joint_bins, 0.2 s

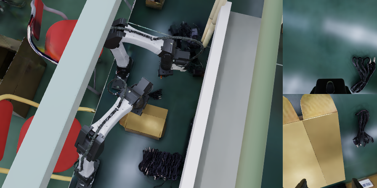R joints 68 111 98 -63 3 -102, 165 99 134, 14 20 -97, 17 96 22, 56. L joints 6 80 59 -68 0 -11, 228 315 105, 2 0 -100, 30 -96 1, 30. Camera 277 -299 1392, -10 34 -94, 96 28 0

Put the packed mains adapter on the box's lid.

126 111 114 121 129 136 158 100 127 130 125 127 100 0
